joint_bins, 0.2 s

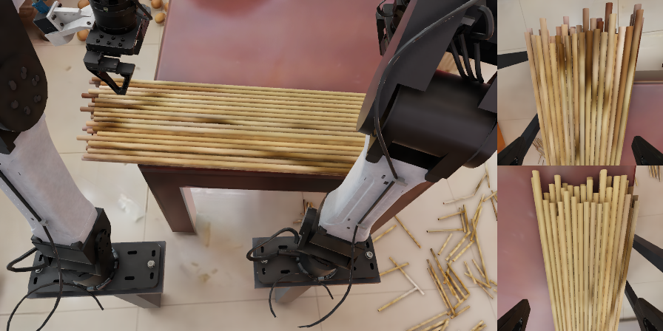R joints -23 93 86 -81 3 72, 264 -304 179, 1 -7 -100, -99 11 -2, 94. L joints -12 101 89 -83 -4 -96, 299 128 156, -6 9 -99, 99 -10 -7, 93. Camera -124 -36 608, 46 -6 -89, -5 -100 4

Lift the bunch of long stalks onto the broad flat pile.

128 128 127 129 128 128 255 128 128 128 128 128 128 254
